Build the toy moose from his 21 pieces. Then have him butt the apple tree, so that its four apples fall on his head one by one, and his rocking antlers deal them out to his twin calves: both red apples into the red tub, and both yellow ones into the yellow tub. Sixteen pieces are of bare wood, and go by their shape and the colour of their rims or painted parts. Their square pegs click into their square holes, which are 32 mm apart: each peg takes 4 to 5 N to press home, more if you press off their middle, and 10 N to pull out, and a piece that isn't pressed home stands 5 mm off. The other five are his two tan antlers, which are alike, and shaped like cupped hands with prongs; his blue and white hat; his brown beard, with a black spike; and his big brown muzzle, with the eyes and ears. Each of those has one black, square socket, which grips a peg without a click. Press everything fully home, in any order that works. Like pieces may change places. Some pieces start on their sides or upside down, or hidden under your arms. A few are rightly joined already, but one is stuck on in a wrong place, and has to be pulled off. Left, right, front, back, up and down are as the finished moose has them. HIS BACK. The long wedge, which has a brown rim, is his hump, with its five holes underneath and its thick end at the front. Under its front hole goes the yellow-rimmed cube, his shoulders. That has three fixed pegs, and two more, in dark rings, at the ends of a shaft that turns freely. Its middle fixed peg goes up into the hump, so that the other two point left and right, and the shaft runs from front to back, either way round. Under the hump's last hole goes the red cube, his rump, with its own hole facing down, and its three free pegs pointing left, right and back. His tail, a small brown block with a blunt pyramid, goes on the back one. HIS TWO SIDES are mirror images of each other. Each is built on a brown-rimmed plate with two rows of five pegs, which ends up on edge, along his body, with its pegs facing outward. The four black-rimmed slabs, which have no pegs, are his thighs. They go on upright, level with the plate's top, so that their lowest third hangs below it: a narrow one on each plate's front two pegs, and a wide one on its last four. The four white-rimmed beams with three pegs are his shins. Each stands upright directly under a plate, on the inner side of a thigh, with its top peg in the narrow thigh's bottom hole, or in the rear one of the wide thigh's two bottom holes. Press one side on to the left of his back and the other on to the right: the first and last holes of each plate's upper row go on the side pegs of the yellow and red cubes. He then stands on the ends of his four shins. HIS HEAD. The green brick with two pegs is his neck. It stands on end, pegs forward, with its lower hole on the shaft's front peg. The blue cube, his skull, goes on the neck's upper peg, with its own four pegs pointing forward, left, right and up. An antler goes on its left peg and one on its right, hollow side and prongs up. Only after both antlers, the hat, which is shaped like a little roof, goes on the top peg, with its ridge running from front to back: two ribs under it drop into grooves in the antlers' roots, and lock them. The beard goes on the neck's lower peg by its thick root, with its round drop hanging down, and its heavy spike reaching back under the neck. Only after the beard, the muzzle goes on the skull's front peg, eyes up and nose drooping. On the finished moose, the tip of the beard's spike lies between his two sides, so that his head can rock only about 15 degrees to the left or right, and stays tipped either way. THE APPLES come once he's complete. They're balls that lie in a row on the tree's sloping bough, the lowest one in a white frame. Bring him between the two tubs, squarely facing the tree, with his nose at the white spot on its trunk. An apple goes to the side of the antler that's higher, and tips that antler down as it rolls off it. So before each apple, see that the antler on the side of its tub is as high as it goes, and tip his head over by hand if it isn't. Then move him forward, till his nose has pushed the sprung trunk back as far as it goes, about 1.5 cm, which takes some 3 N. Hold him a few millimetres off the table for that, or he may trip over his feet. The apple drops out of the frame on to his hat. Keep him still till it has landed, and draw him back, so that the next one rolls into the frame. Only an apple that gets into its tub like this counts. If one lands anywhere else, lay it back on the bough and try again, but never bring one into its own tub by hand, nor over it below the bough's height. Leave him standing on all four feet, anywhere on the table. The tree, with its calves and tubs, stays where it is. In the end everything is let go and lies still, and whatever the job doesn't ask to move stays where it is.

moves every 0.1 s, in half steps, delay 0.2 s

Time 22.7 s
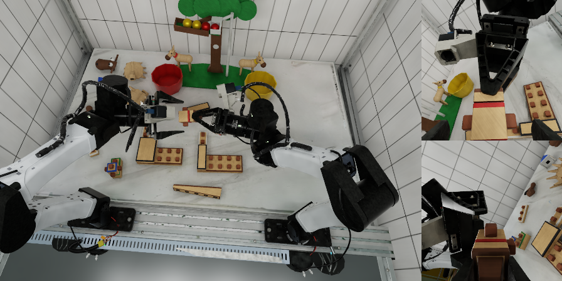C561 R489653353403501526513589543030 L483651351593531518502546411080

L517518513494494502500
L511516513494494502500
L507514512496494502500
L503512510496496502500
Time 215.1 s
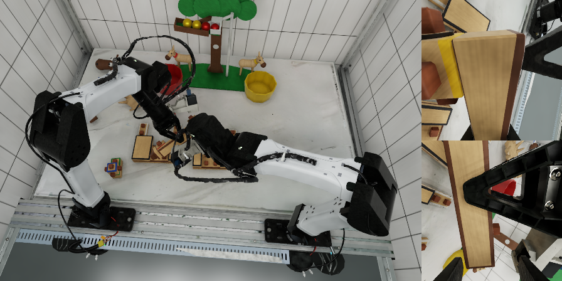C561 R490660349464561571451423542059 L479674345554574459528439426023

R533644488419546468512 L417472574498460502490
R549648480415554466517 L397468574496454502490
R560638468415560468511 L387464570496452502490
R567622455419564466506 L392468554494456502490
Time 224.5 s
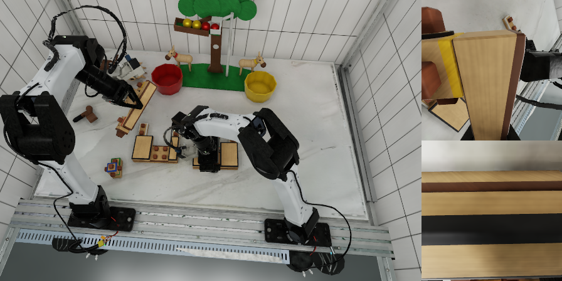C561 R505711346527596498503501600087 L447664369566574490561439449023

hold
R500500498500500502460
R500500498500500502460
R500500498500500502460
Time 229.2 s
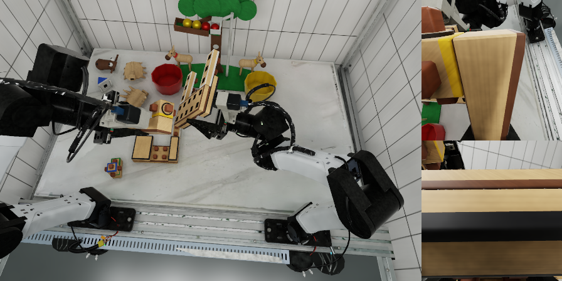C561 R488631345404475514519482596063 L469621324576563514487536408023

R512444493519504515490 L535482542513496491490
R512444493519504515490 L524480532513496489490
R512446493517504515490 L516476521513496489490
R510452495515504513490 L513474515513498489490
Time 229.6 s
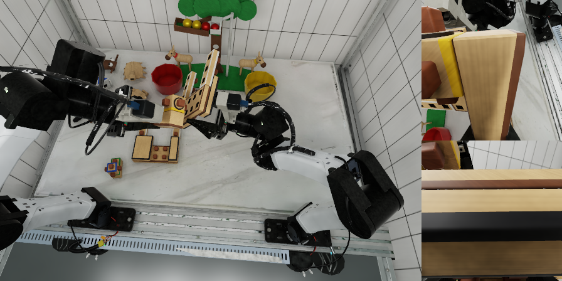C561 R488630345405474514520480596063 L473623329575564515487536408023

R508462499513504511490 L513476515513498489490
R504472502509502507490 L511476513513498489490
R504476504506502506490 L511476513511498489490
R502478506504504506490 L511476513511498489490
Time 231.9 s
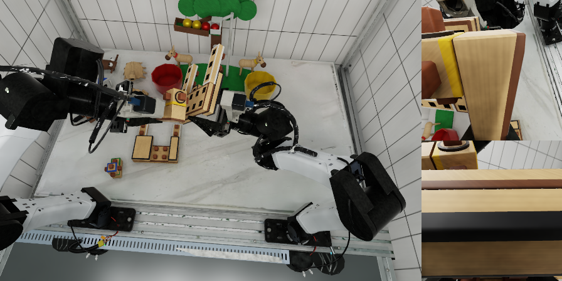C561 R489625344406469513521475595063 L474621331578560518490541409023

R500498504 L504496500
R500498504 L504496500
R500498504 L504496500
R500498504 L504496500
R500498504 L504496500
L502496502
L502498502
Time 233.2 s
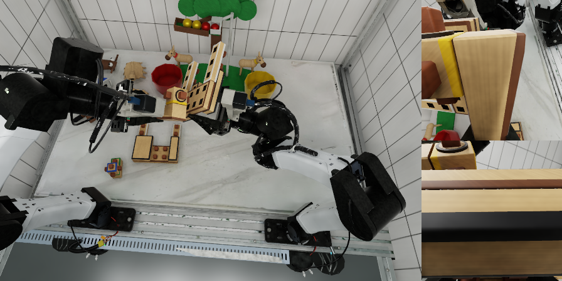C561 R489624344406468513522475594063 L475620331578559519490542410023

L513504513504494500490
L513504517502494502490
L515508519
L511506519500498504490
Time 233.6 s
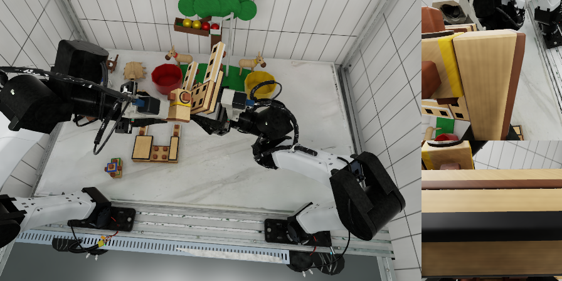C561 R489624345406468513522475594063 L478621331579559518490542410023

L509504517
L505502514
L501496510
L499494508
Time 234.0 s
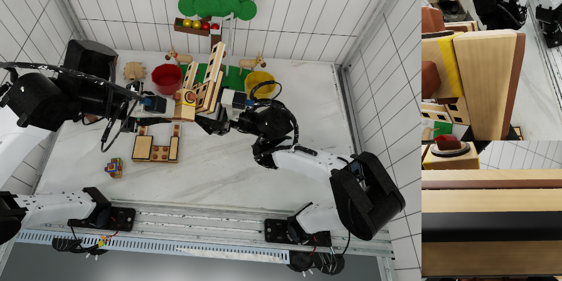C561 R489624345406468513522475594063 L479622332578560518489541409023

L501494508
L501494508
L499494508
L499494508
L501494508
L501494508
L501494508
L499494508
L499494508
L501494508
L501494508
L499494508
L499494508
L499494508
L501494508
L500494506
L500494506
L499494508
L501494508
L501494508
L500494506
L501494508
L501494508
L501494508
L501494508
L501494508
L500492506
L498492504
L498494502
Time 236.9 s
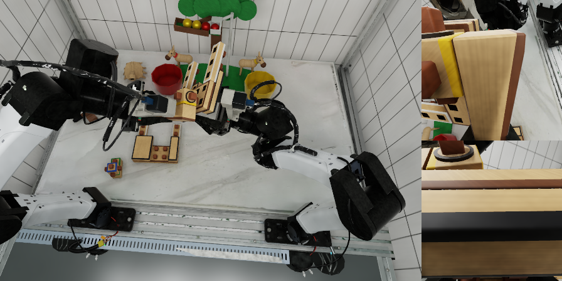C561 R489624345406468513522475594063 L479622333578560518490541409023

hold
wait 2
L502502502
L502504506498500502490
L504508506
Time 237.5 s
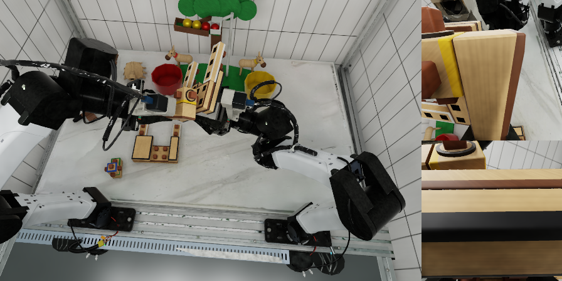C561 R489624345406468513522475594063 L479622333578560519489542410023

L508508505498502502490
L506508504
L506506504498502502490
L504504502
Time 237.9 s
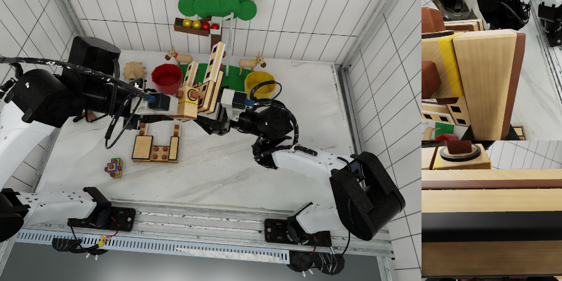C561 R489624345406468513522475594063 L480623334577561518489541409023

L502504500
hold
hold
hold
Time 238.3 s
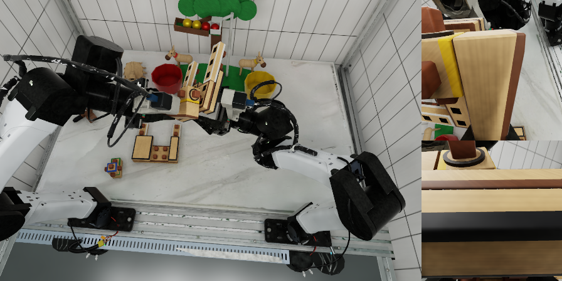C561 R489624345406468513522475594063 L481623334577561518488541409023

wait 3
L500502494
L501500492
L501500490498502500490
L503498488
L505498486496504498490
L505498484496504498490
L507498481496504498490
L507498479494504498490
L507498481496504498490
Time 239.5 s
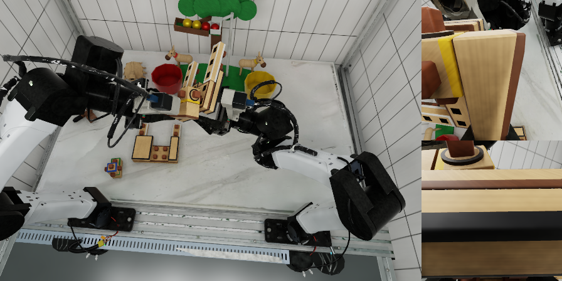C561 R489624345406468513522475594063 L481623334577561518488541410023

L503500488494504498490
L501500492
L501500492
L501500490
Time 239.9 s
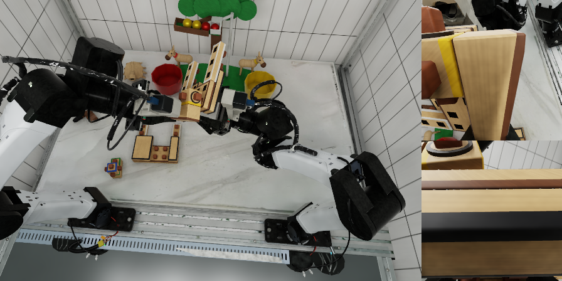C561 R489624345406468513522475594063 L482622333577561517487541410023

L501500492
L501500492
L501500490
L500502494496500498490
L498502498
hold
L500502496
L500502496
L500502496
L500502496
L500502496
L500502496
L500502496
L500504496
L500504496
L500504496
L500502496
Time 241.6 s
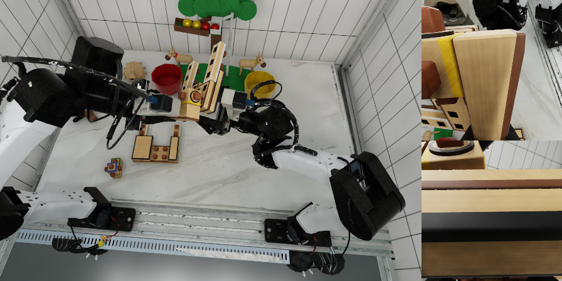C561 R489624345406468513522475594063 L482622333578561516487541410023

L500502496
R500504502498502500490 L503500490498502500490
R500506506496502498490 L505498486498504498490
R500506506 L503500486
R500506506 L503500488
R499512508492502499490 L505498486498508498490
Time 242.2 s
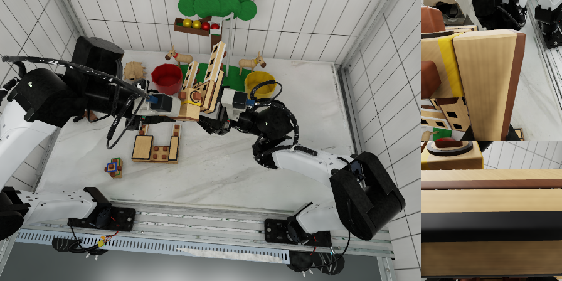C561 R489624345406468514522475594063 L481623333578561516488540409023

R497516514490504497490 L507496483500510496490
R497512510492504499490 L513492489505516488490
R499508508494502498490 L520490495511520479490
R499508508494502498490 L520490495510522475490
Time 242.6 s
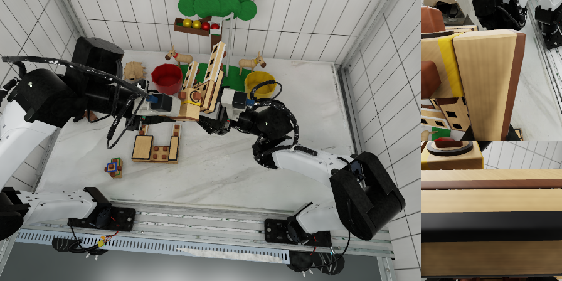C561 R489624345406468514522475594063 L482623333579560515488540409023

R499508508494504498490 L519488491510520475490
R498504506496502500490 L517486487506516475490
R500502506 L517486485502514478490
R502502506 L515486487501508482490
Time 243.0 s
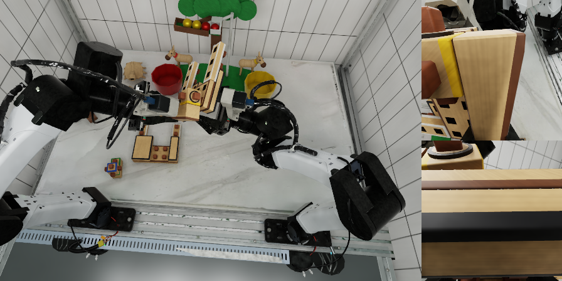C561 R489624345406469514522476594063 L483624334584553514488542410023

R500502506 L513486487497504486490
R500502506 L509492485493502492490
R500502504 L505500484490498497490
R500498504500504502490 L511496481492506495490
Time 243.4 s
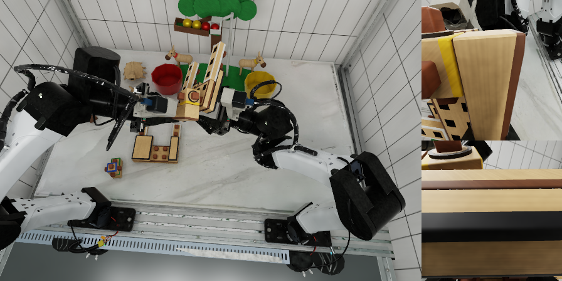C561 R489625345406469514522477595063 L483624334586550514491541409023

R500496502 L514492479495512490490
R500496506 L510500473490522499490
R501496508 L505508464480532507490
R501496508 L505504464479536510490
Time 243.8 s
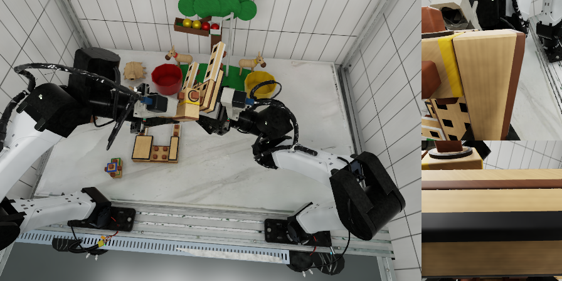C561 R489625345406469515522477595063 L483625333586550512490538408023

R502494506 L503500462478536508490
R500494506 L503500462478536506490
R500496506 L501500462478534504490
R500496506 L504498470480532503490
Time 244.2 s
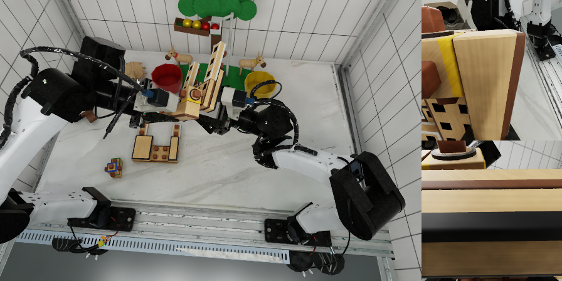C561 R489625346406469515523477595063 L483624334584554502481533407023

R500496504 L506496475486528503490
R499476490509500507490 L509512481488518507490
R498454476517496511490 L511530487491510509490
R498436466521496516490 L515544483485510511490
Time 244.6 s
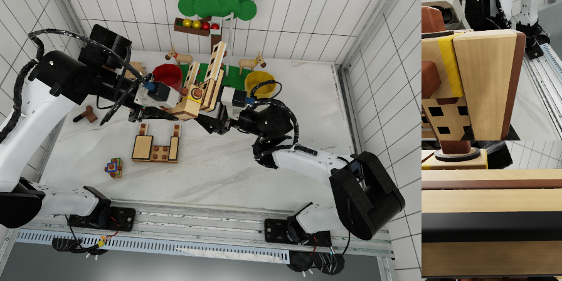C561 R490625346406469516523478595063 L483624335582557494473528408023

R499418460528494520490 L518556479479512514490
R499410456528496524490 L520562474477510514490
R503402454528498526490 L520568474477508514490
R505400456530496530490 L519568481475510514490
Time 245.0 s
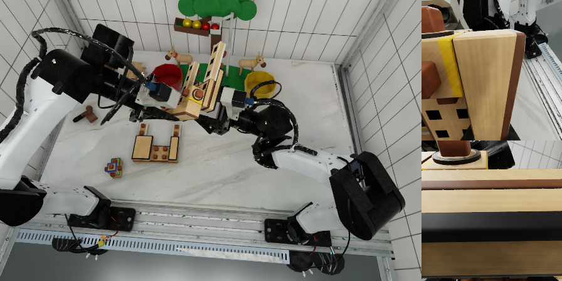C561 R489625345406469514522477595063 L484625334582557492472527408023

R507394459531496534490 L519566485473514512490
R511388463532498532490 L523558488475518516490
R511384463534498532490 L525556488475520518490
R511382459534498530490 L525554484477516520490
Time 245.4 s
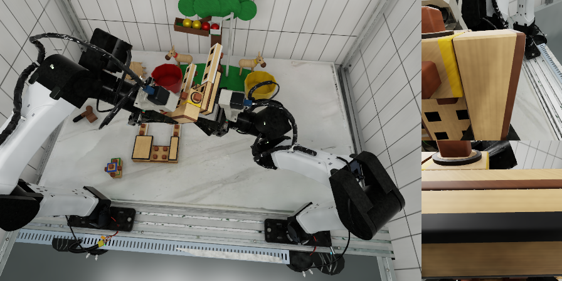C561 R488625345406470513521477595063 L483626333582556493473527408023

R507386455532498526490 L522556476479512520490
R504388452532496528490 L520562472477510518490
R504388452532496530490 L518566475475512516490
R504418466524498522490 L511548481481508511490
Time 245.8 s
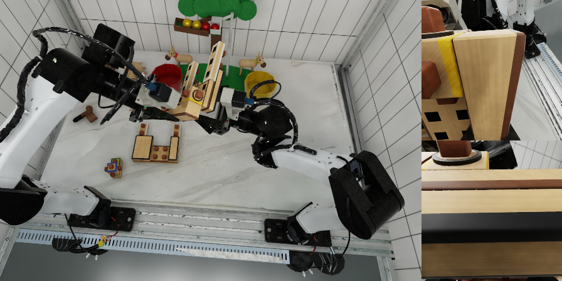C561 R489624345406469514522476594063 L484625334582557492472528408023

R502440476517498517490 L507532487489506509490
R503450480515500515490 L505526488490506507490
R503466486511500509490 L504518494494504504490
R503478490507500508490 L502512496496502504490
R504488494504500504490 L500506498500500502490
R504496496502500502490 L498500498
R504502498500502500490 L496496500504498500490
R504508500498502500490 L496492500
R504514502496502498490 L496488498506498500490
R504514502 L496488498506498500490
R504508500498500500490 L496492498
R504502496500500502490 L496496498502500500490
R504498494 L496498496
R504498494 L496498496
R504500496 L496498496
R506500496 L496498496
R506500496 L496498496
R504498494 L496498496
R504498494 L498498498
R506498496 L498498498
R506498496 L498498498
R506498496
R506498496
R506498496
R506498496
R506498496
R506498496
R504500496
R504500496
R504498496
R506500496
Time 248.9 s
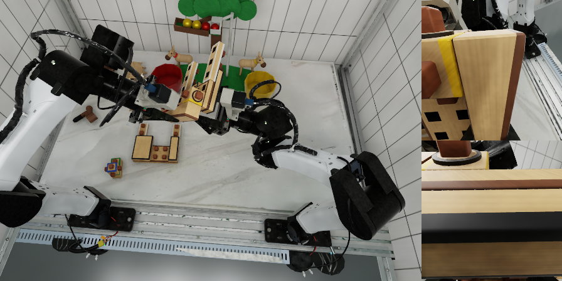C561 R489624345406469514522476595063 L483625333582557493472528408027

R506500496
R506500496 L498498500500500502540
R506500496 L498498500500500502540
R506498496 L500500500500500502536
R504490496 L502508504496500504507
R504490494506500504490 L507514508492500505500
R504490496506500504490 L507516510490500507500
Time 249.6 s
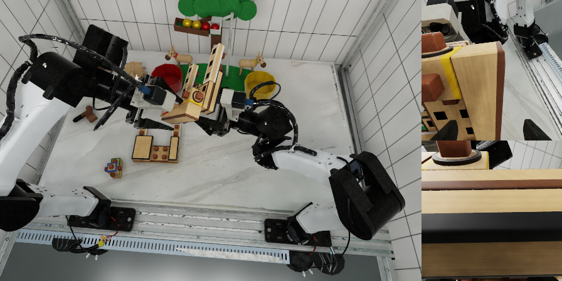C561 R489626345406470514521478595063 L482622332583555494472533410067

R504490496506500504490 L507516510490498507500
R502490496506500502490 L507516510490498507500
R502490494506500502490 L507518510488498507500
R502492494506500502490 L507518510490498507500
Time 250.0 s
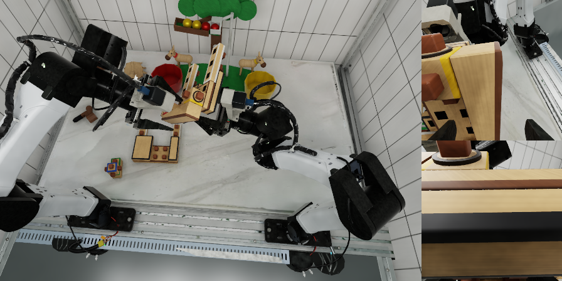C561 R489625345406469514522478595063 L482622332583555495472533410067

R515486513506506502490 L507518510490498507500
R530482530506514502490 L507518510490498507500
R554474556506524502490 L489506511488498507500
R569468569506530502490 L471496514488498505500
R586462582506534502490 L455490513488498507500
